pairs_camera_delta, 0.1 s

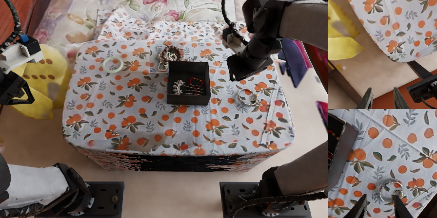R 222 -100 594, 2 28 96, 91 -40 10, 40. L -328 -29 470, 9 34 93, 86 44 -25, 32. Camera 565, 0 -47 -88

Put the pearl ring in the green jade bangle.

R: position x=+65 y=+34 z=+11 rotation rx=-3.0 ry=+3.9 rz=-0.7 grip=-1 | L: position x=+0 y=+0 z=+0 grip=-1
